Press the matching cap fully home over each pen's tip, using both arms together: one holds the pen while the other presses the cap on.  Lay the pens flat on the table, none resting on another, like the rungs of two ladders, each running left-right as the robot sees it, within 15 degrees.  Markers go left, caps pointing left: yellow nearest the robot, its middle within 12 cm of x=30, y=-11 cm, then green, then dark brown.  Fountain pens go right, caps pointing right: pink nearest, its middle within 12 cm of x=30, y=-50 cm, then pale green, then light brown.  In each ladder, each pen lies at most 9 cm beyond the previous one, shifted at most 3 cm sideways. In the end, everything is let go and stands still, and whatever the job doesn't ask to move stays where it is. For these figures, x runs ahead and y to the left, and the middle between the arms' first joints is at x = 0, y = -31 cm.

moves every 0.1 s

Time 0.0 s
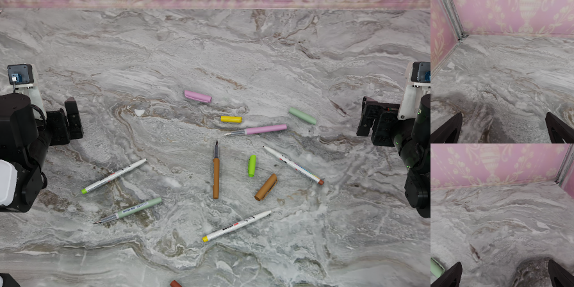C557 R578652376506537593600503493093 L421656380487539591599502513093

R498500500499497500460 L503498501499503500471
R496501500498494500460 L505497501498506500471
R491501499495487500478 L513492503496513500483
R486499500494481499500 L521486507495520500500
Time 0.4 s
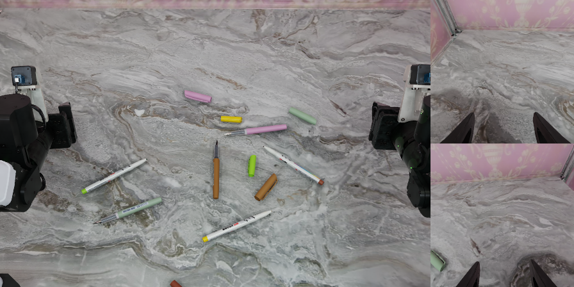C557 R577654375501541591600503497053 L423657379493543590600502507065

R478495501493476499500 L528483511494525500500
R471492502494472499500 L535485512493528501500
R467494499493470498500 L540494509491529501500
R467497496491470498500 L542498507490530502500
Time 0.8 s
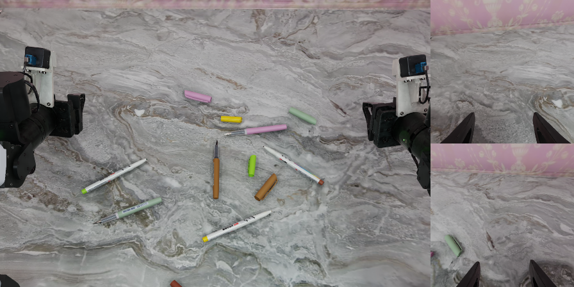C557 R572653376484547587599502517053 L430654382511548587599501487065

R467498495491470497500 L543499506490530503500
R468497494491470497500 L542499507490530503500
R469498493491470496500 L544503505490531504500
R469502491491470496500 L543505503490531504500
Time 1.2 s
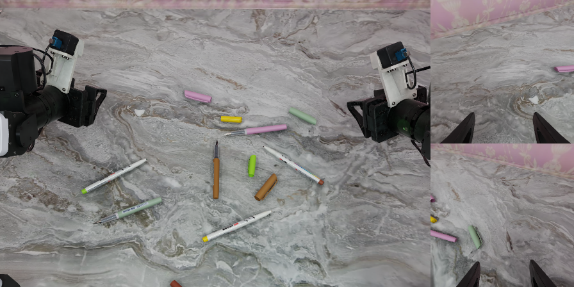C557 R563651376463555575589500545053 L442653386534556575591501459065

R469505489490471495500 L543505501490531505500
R468508487489470495500 L542503501491530505500
R468507486489470495500 L542502501491530506500
R467505486490470495500 L541502500491530506500
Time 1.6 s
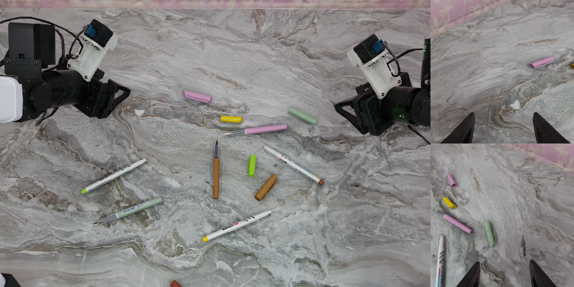C557 R556652377450563559576499565053 L454653389548564559577502436065

R468506484490470494500 L540503499491531506500
R469507483490470494500 L539504497491531506500
R470509482491470494500 L539506495492531507500
R470510481491470494500 L539507494492530507500
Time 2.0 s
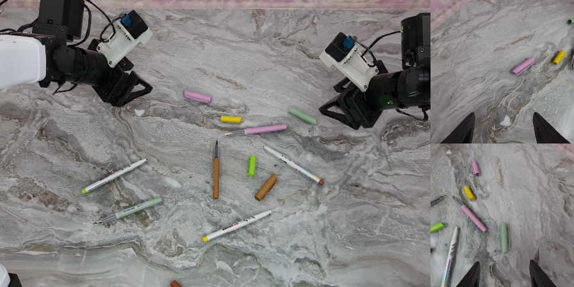C557 R549653377443571541556497583053 L465653392557571541556503418065

R471512480491471494500 L537509493492530507500
R471512481491471493500 L535512493492530507500
R472512481492471493500 L530513491492530508500
R473513480492472493500 L527514489492530508500
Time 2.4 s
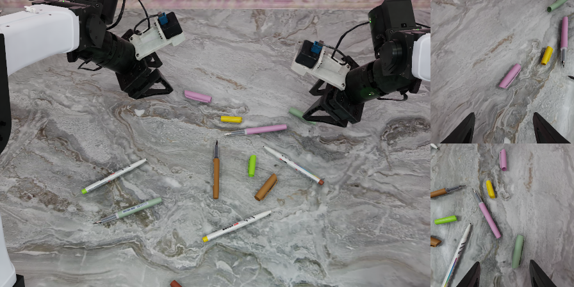C557 R540656376440577523531496595053 L476657394558578523532503405065

R477514480493473492500 L524513487493530508500
R481513480493475492500 L521511486493528507500
R487511482494480493500 L516509484493522505500
R492509483494483493500 L512507484494519505500
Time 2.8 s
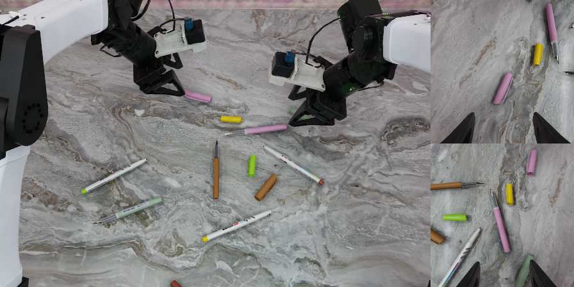C557 R533658375443581508508496600053 L483660395556583508509503400065

R495507483494486494500 L509506484494517504500
R495506485494487494500 L509504488495515504500
R495506485494488495500 L508505489495514504500
R496506485494489495500 L507506488495512505500
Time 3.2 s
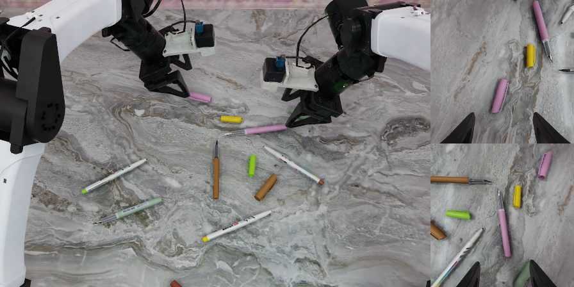C557 R531659374446584503497494600053 L486660395553585500496503400065

R496506485494489495500 L506505488495512505500
R497505486494489495500 L505505488495512505500
R498504486494492496500 L502504489495509504500
R500504486493495497500 L499504488495506503500
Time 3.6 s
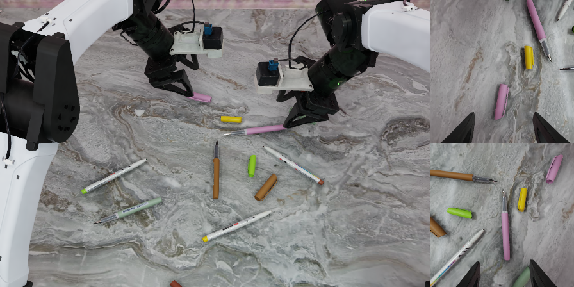C557 R530660374449586499488494599053 L488660395550586496487503401065

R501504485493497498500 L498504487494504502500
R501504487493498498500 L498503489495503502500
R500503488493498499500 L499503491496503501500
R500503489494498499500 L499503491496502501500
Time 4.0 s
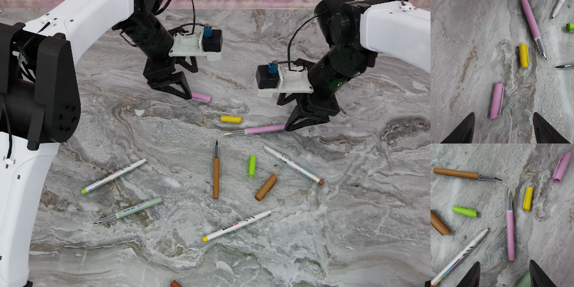C557 R530660373450586496487497599053 L488661394549587493485501401065

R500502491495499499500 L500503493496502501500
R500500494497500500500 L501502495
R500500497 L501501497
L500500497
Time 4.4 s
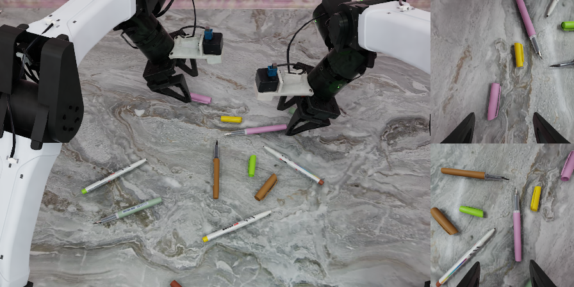C557 R530661371451587493486500599053 L487662392548587490484498401065

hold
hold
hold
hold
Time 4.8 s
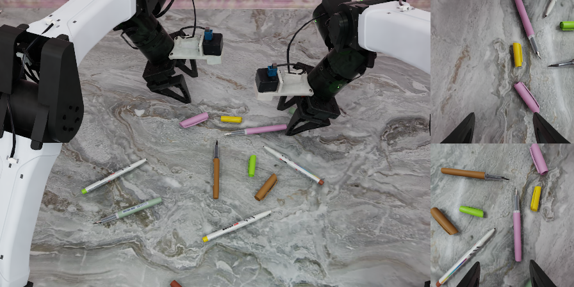C557 R530661371451587493486500599053 L487662392548587490484497401065

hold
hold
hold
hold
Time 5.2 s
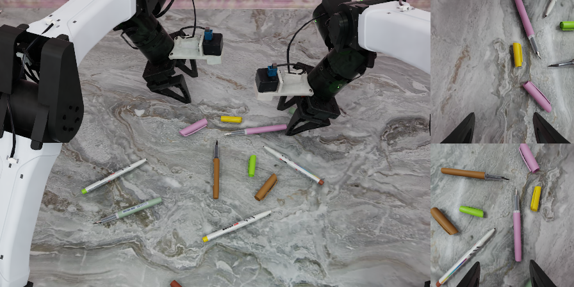C557 R530661371451587493486500599053 L487662392548587490484497401065

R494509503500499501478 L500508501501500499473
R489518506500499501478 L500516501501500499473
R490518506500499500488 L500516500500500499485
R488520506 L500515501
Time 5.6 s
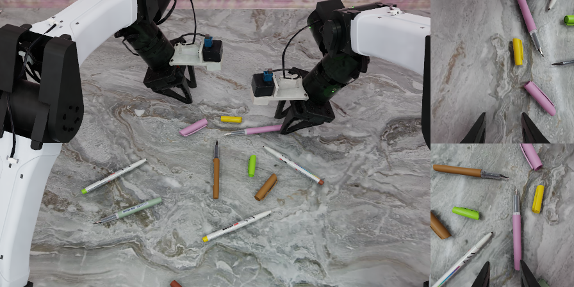C557 R528665371451587492485501599031 L487665392548587490484497401038

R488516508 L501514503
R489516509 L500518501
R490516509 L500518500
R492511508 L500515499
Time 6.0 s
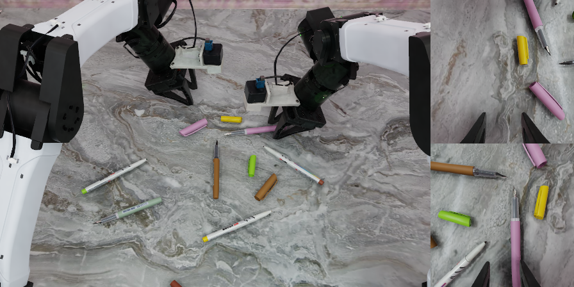C557 R526671372451586491484501599031 L487668392548587491483499401038

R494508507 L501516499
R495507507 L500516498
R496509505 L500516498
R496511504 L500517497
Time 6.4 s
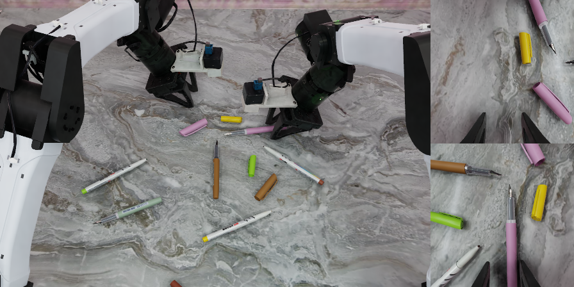C557 R525673374450586492485500599031 L488670393548587491483499401038

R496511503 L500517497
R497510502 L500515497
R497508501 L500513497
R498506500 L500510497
